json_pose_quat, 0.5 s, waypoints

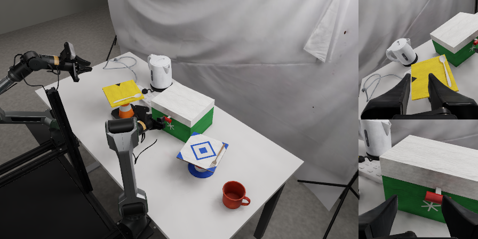R 346 9 145, 89 31 -34, 37 -92 14, 63. L 189 277 362, 89 -12 -44, -30 -88 -38, 26. Camera -230 -798 1037, 49 55 -68, 75 -67 0
{"right": {"position": [0.346, 0.009, 0.145], "rotation": [0.051, -0.794, -0.196, -0.573], "gripper": 0.063}, "left": {"position": [0.189, 0.277, 0.362], "rotation": [0.080, -0.814, 0.235, -0.525], "gripper": 0.026}}

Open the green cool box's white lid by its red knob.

{"right": {"position": [0.346, -0.021, 0.136], "rotation": [0.052, -0.805, -0.074, -0.586], "gripper": 0.064}, "left": {"position": [0.189, 0.277, 0.363]}}
